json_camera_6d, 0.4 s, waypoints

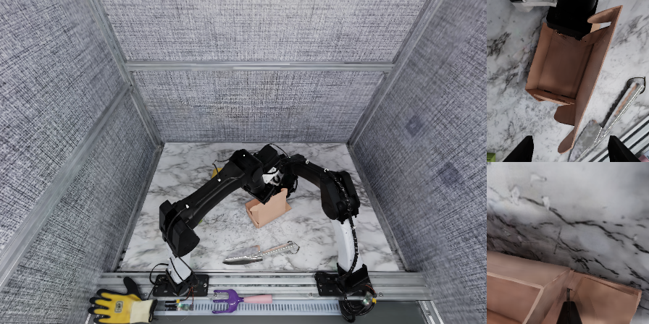R 164 187 968, -23 77 59, 81 -18 55, 0. L 66 123 757, 24 49 84, 74 47 -48, 60. Camera 881, 0 -64 -77
{"right": {"position": [0.164, 0.187, 0.968], "rotation": [-0.530, -0.612, 0.586, 0.815, -0.176, 0.552], "gripper": 0.000}, "left": {"position": [0.066, 0.123, 0.757], "rotation": [0.629, -0.736, 0.252, 0.740, 0.468, -0.483], "gripper": 0.060}}

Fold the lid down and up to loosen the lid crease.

{"right": {"position": [0.166, 0.189, 0.975], "rotation": [-0.514, -0.618, 0.594, 0.829, -0.180, 0.530], "gripper": 0.000}, "left": {"position": [0.037, 0.118, 0.770], "rotation": [0.307, -0.809, 0.501, 0.939, 0.172, -0.298], "gripper": 0.053}}
